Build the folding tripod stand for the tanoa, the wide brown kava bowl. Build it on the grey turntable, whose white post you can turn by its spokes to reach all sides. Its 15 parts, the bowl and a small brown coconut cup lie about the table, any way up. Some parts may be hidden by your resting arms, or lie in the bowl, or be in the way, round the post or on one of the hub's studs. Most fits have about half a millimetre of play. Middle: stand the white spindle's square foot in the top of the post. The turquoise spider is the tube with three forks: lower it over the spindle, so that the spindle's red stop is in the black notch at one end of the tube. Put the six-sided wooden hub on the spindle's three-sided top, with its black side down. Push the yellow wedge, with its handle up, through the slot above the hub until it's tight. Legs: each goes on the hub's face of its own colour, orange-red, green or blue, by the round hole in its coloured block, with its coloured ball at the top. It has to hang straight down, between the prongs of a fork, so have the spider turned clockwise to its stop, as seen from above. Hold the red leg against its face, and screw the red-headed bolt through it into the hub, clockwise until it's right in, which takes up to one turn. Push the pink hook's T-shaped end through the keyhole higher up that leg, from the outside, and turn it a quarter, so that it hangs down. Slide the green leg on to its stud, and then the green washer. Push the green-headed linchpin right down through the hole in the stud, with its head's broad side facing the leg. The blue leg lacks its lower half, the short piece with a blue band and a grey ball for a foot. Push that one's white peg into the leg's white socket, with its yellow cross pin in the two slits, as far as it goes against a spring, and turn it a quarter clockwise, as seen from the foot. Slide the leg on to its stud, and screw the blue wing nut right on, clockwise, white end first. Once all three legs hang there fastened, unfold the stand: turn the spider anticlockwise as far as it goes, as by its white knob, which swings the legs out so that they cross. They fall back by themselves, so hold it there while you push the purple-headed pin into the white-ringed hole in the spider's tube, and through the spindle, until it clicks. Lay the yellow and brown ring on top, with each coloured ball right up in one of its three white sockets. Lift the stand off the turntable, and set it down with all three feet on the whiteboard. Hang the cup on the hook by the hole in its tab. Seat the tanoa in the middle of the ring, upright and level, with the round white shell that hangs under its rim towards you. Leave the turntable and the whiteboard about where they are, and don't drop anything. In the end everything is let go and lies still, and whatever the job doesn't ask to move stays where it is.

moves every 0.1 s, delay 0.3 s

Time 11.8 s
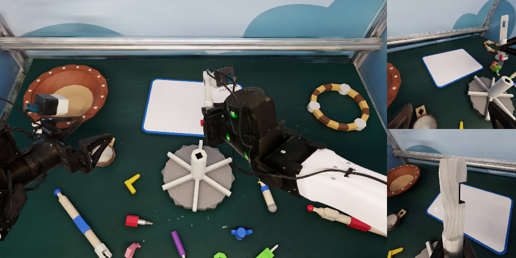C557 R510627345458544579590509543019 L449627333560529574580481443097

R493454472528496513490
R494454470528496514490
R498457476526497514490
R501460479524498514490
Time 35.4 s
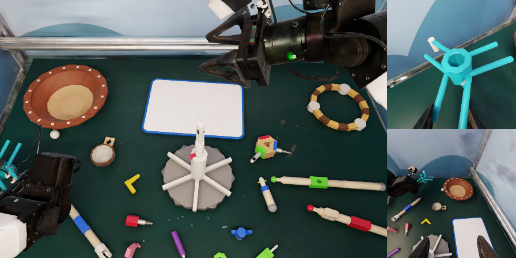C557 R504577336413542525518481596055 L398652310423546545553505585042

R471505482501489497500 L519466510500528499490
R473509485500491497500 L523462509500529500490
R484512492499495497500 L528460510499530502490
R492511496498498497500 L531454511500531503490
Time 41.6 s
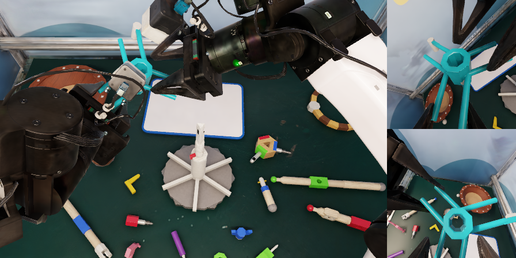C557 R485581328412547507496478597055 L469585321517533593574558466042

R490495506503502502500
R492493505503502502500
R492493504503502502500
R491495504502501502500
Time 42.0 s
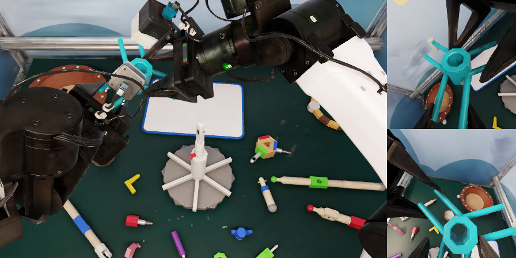C557 R482583328412548506495477597055 L469585321517533593574558466042

R493496504502502502500
R495496504502502502500
R497495504
R498495504
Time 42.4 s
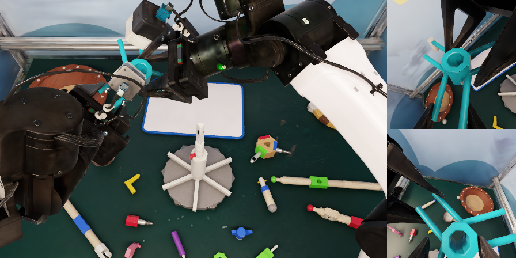C557 R480583328412547506494477597055 L469585321516533593574559466042

R498495503
R499495503
R499496503
R499496502
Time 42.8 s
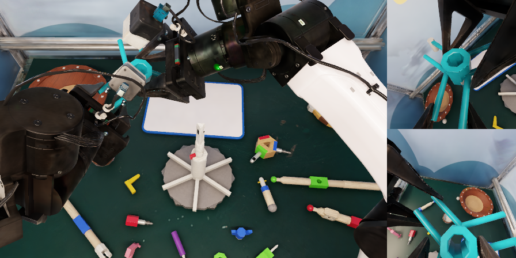C557 R479583328412547507495476597055 L469585321516534593573559466042

R500497501
hold
hold
hold
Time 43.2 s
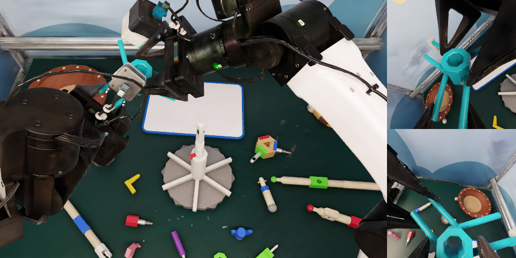C557 R479582329412546508496475597055 L469585321516534593573559466042

hold
hold
hold
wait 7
R500500499500500500460
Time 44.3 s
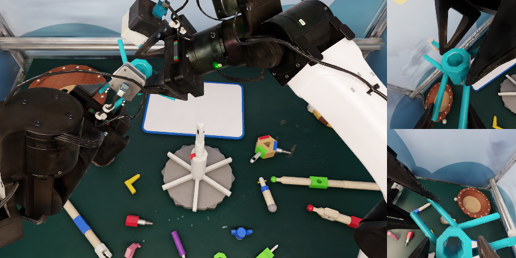C557 R479582329411546509497475597055 L469585321516533593574559466042

R500500499500500500460
R500500499500499500463
R500500499500499500464
R500500499500499500464
R500500499500499500464
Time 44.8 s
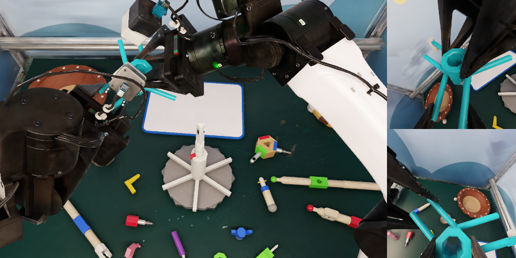C557 R479582329411546509497475597036 L469585321517533593573559466042

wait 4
L499501500500500500515
L498501500499499500515
L497500496499499501514
L495501492
L494499486
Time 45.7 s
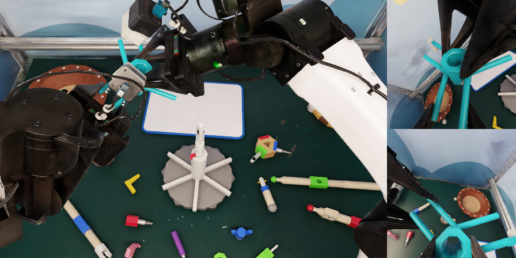C557 R479582329412546509497475597036 L469585321517533593574558466048

L492498484498498502500
L491499486498497503500
L491499489498497503500
L491498490499497503500
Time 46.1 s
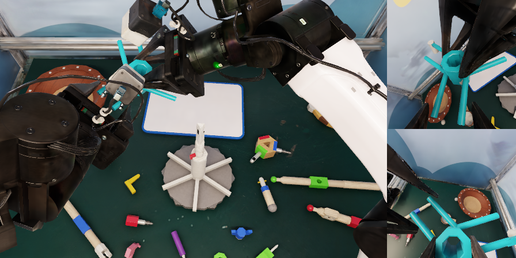C557 R479581329411546508496475597036 L470584319519532593574557465055

L492496490499498503500
L492495490499498502500
L492494491499498502500
L492496492499498503500
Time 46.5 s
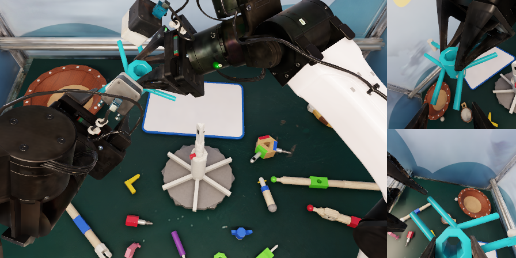C557 R479582329411546508496475597036 L470583315519533593574557465055

L492498495499498503500
L493500497499497503500
L493500499499497503500
L494500499499498503500
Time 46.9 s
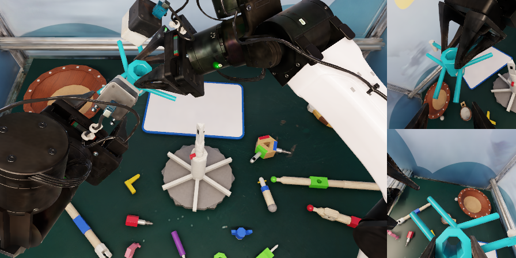C557 R479582329411546508496475597036 L469582313520532593574557464055

L494500499499498503500
L494500499499498503500
L495500500499498503500
L497501500
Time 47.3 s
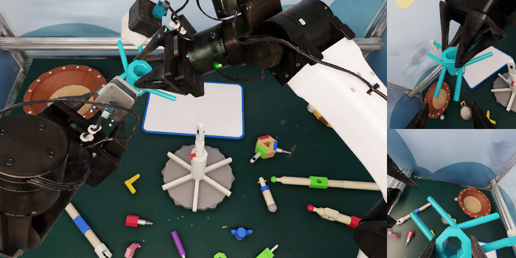C557 R479582329411546508496475597036 L469582312519532593575557465055

L499502500
L501503501
L502502501
hold
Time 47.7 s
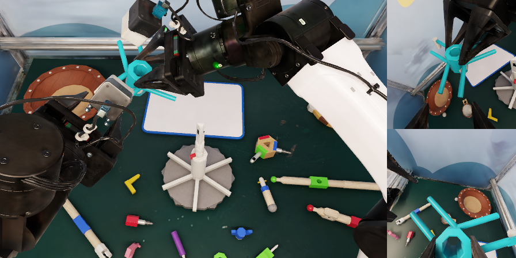C557 R479582329411546508496475597036 L467581312517533593574558466055

hold
hold
hold
L503503501499505495500
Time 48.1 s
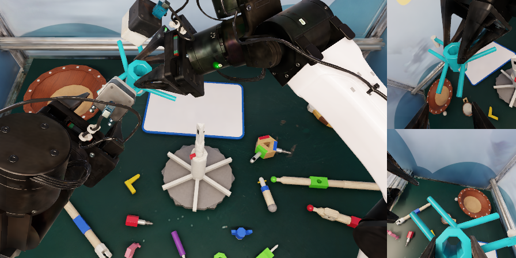C557 R479582329411546508496475597036 L468582312516534593573559465055

L505507502497510491500
L504512503497513489500
L503516503497514488500
L504518502499515489500
L504518503500515490500
R500501500499501499490 L501519504501514491500
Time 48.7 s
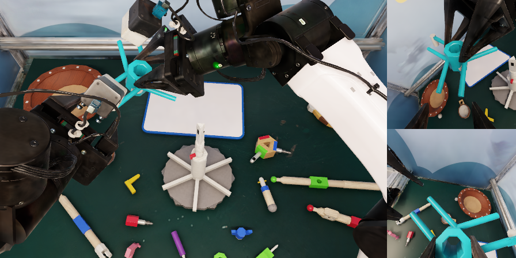C557 R479582329411546508496475597036 L466584313522535591576552461055

R501503500 L499518505503513491500
R511507500495505495490 L499517504503511493500
R520512499491509492490 L500514503503510494500
R533518496487514488490 L506506501504509496500
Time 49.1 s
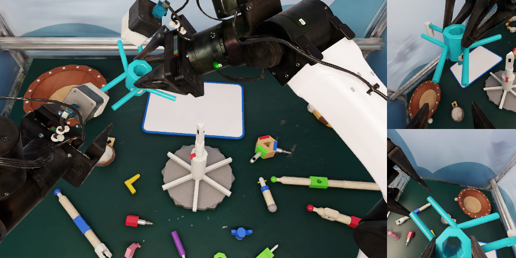C557 R479582329411546508496475597036 L462591315531535588578543455055

R544520493484518485490 L507501500504508498500
R552518490484520484490 L509499499503507499500
R553512487485520485490 L507499499503505499500
R548509487488518487490 L505500499502504500500
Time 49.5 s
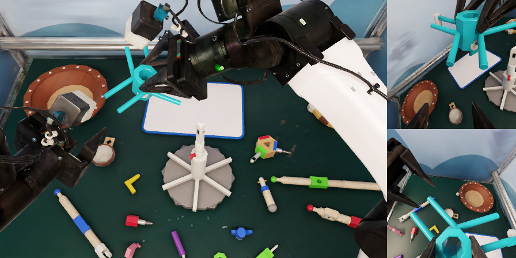C557 R482586329415552510500482598036 L459596317536533587579539453055

R543510489490516489490 L504501499502503500500
R536515491491513490490 L503502499501503500500
R531517491492511492490 L501502500
R523512492494507494490
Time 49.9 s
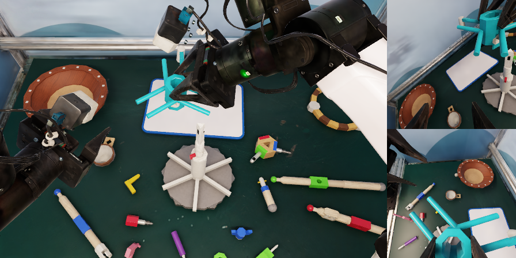C557 R495589328424563517515492599036 L460595317539531587578539451055

R516511492497505496490
R511508493499503498490
R510508494500503498490
R508504496
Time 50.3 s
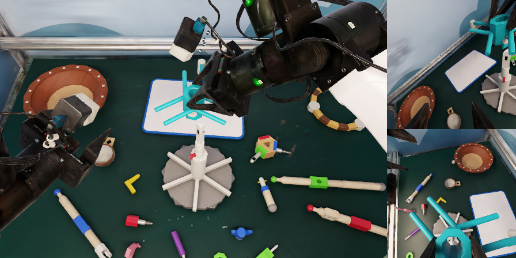C557 R501594328430569518523498597036 L461596317541530586577539449055

R507501497501502500490
R507500495
R507500495
R507501494
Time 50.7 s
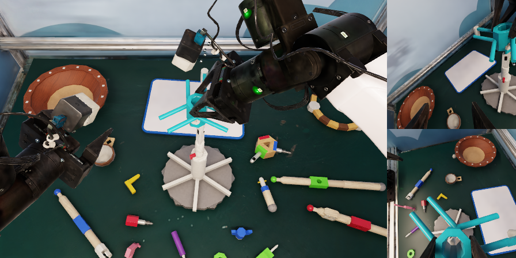C557 R503599327432571517524500597036 L461596317541530586577539449055

R507498495
R507495496
R506495496
R507495495
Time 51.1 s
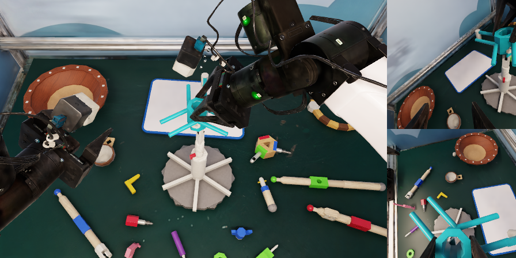C557 R503602327432572517524500597036 L461596317541530586577539449055

R507495495
R507495495
R506495496
R504497497
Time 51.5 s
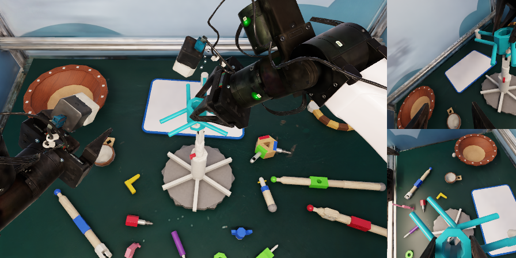C557 R503602327432571517524499597036 L461596317541530586577539449055

R503501498
R502504499
R501504500
hold
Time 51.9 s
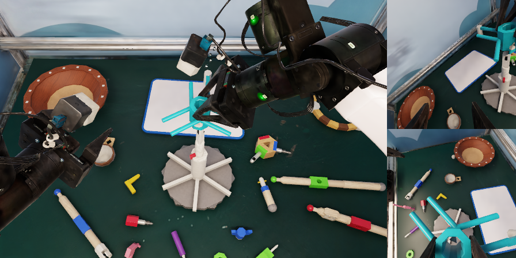C557 R504599326431570519525498597036 L461596317541530586577539449055

hold
hold
R500503501
R500505502
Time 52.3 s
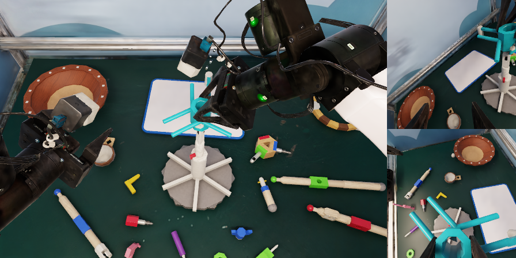C557 R504600326432571519525498597036 L461596317541530586577539449055

R500508502
R499510501
R498507502
R498503502503499502490
R498500502503499502490
R498500501503499502490
R497498502503499502490
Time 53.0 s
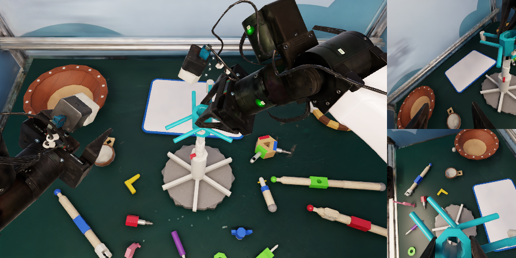C557 R505605325434573517526501597036 L461596317541530586577539449055

R498497502503499502490
R497496502503499502490
R498495502503499502490
R498496501503499502490
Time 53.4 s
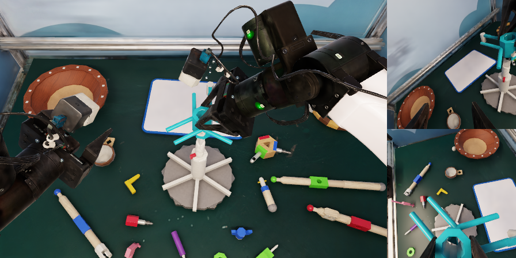C557 R505606325434573517526501597036 L461596317541530586577539449055

R498496501
R498497501
R498498500
hold
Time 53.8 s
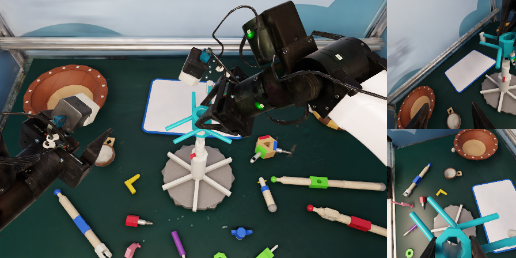C557 R505606326433572518526500597036 L461596317541530586577539449055

hold
hold
hold
R498504501501500501490
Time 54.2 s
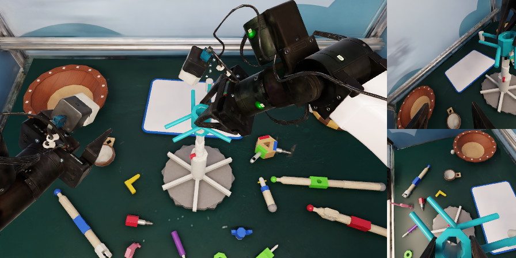C557 R505605326432571519526499597036 L461596317541530586577539449055

R497508503
R498513503
R498515503
R498516502
R498515501
R498513501
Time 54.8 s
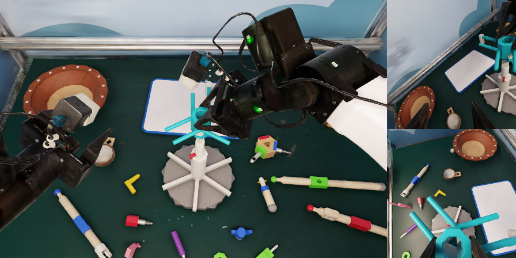C557 R505609326432571519526499597036 L461596317541530586577539449055

R498511502
R498508502
R498506502501500501490
R499506501
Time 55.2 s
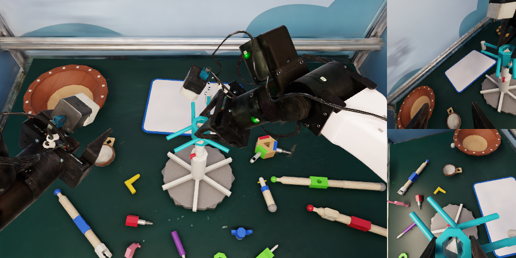C557 R505615326432571518526499597036 L461596317541530586577539449055

R499506501500500500490
R500507500
R499506500
R500505500
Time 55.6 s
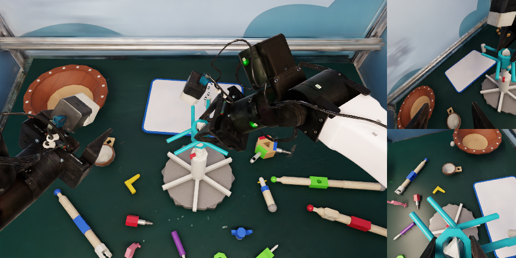C557 R505618326432571519526499597036 L461596317541530586577539449055

hold
hold
hold
hold
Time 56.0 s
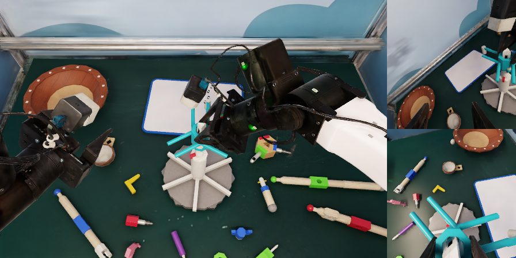C557 R505620326432571519526499597036 L461596317541530586577539449055

R499503501
R498507502501500501490
R498511502
R498514502
R498513502
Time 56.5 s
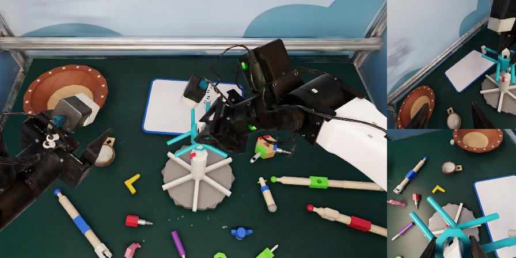C557 R505620326432571519526499597036 L461596317541530586577539449055

R499513502500500500490
R499512502
R499511502
R499511502
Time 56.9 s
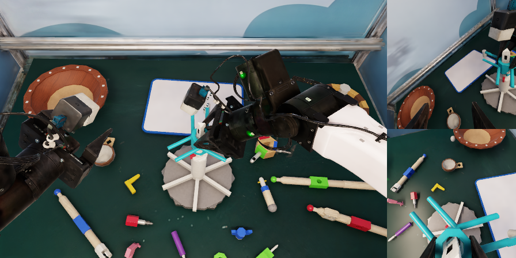C557 R505625326432571519525499597036 L461596317541530586577539449055

R500510502
R500510502
R500511501499500499490
R500510500
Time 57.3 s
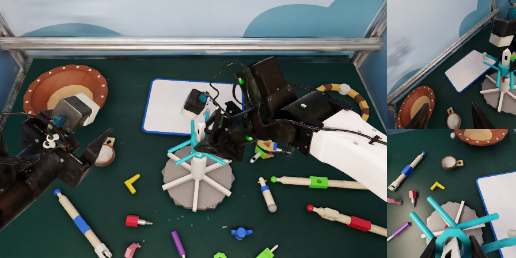C557 R505628326432571519525499597036 L461596317541530586577539449055

R500507501
R500506501
R500505501
R500505501
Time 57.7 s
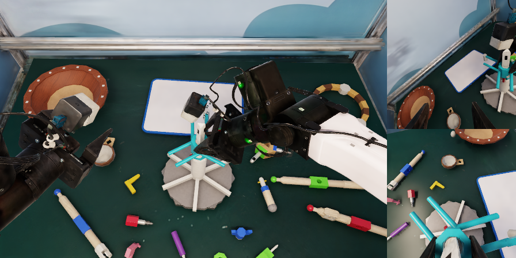C557 R505630326432571519525499597036 L461596317541530586577539449055

R500505501
R500505501
R500505501
R500505501
R500505501
R500504501
R500503500
R500503500
R500502500
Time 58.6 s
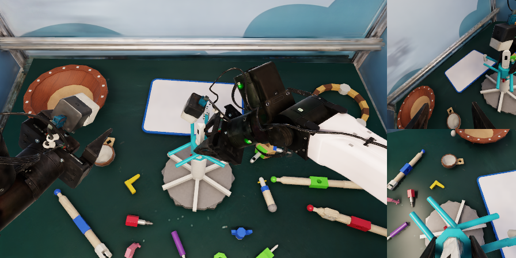C557 R505631326432571518525499597036 L461596317541530586577539449055

R501503500
R500502501
R500502500
R500502500
R501502501
R501502501
R500502501
R500502500
R500501502500506500490
R500499505500512500490
R500500502500513500490
R500500499501512500490
R500501498501509500514
R501501498500506500513
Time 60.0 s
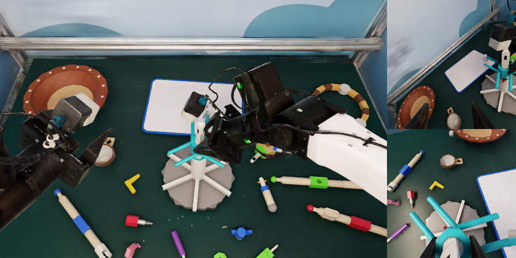C557 R505631326432571520529501596036 L461596317541530586577539449055

R506499496499504499512
R511495492498502499500
R518489487498501498500
R524484482498500497500
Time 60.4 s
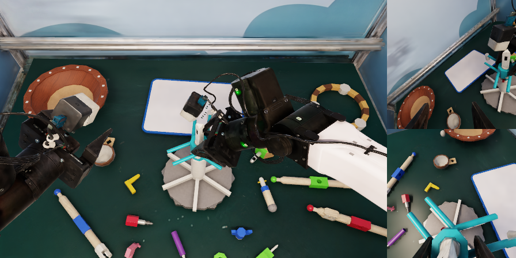C557 R505631327435571526536499593047 L461596317541530586577539449055

R531480482499496494500
R535476486501492493500
R537477498503487490500
R538481506504482488500
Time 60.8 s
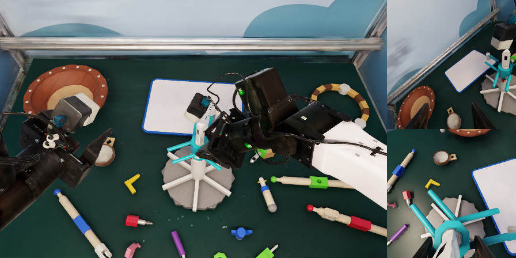C557 R508631325437574524537500593048 L461596317541530586577539449055

R528488503502483490500
R527501503499482490500
R529507502497481490500
R526503504498482492500
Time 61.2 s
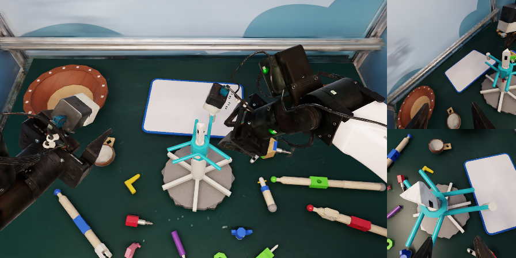C557 R519626330443579524529493595048 L461596317541530586577539449055

R529504507499483494500
R528506504498481495500
R527508505498482496500
R528512505497482498530
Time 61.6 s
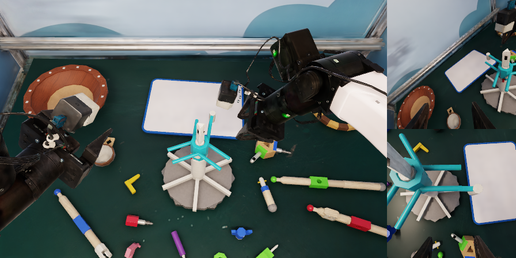C557 R529630336451586515515491598048 L461596317541530586577539449055

R527514502497482499530
R526513502497482500516
R525515501497483501500
R524517501496484503500
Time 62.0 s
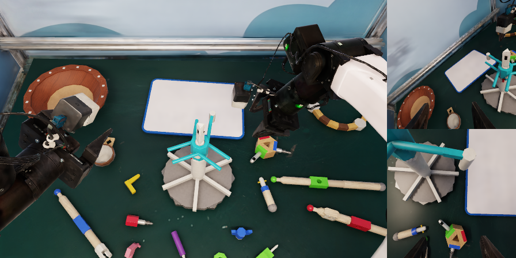C557 R538636343455589508501491600069 L461596317541530586577539449055

R522517499496486504500
R520519498495489504500
R517518495494492505500
R512513494494495505500
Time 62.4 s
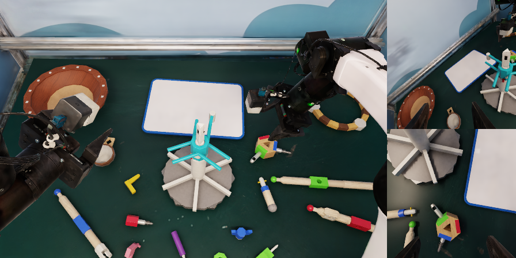C557 R548646348457590500487494599077 L461596317541530586577539449055

R508510493495495505500
R504506493496495505500
R502504493497495506500
R501502494498495506500
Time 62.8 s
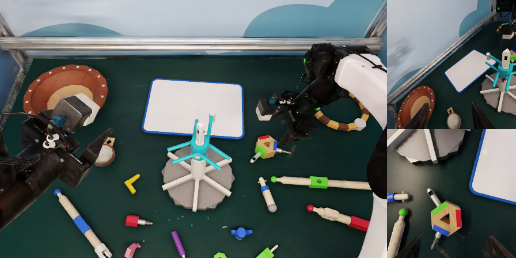C557 R556656349457590493481498598077 L461596317541530586577539449055

R500498494498497505500
R497497493498498505500
R494497492498498505500
R493499491497499505500
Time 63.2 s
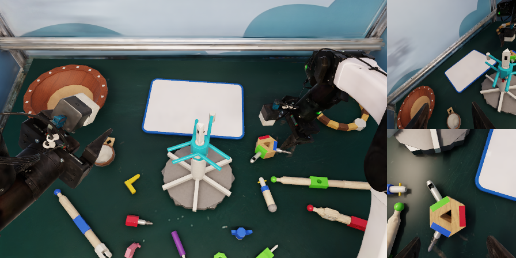C557 R558660349456589490476499597077 L461596317541530586577539449055

R493502489496499504500
R493504488495500504500
R493501489495500504500
R494498490495500504500
